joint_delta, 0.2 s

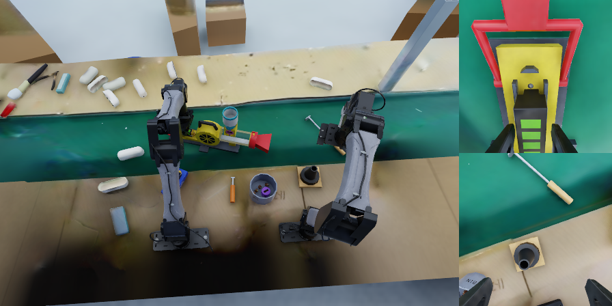R joints -22 70 79 -77 0 -2, 236 -321 233, 34 -13 -93, -35 -94 1, 92. L joints -1 135 116 -70 1 -75, 460 219 29, 0 0 -100, 96 -30 0, 36. Camera -193 49 982, 48 -1 -88, -6 -100 -2

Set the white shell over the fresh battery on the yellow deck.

R500500500500500500501 L510489555424500496499
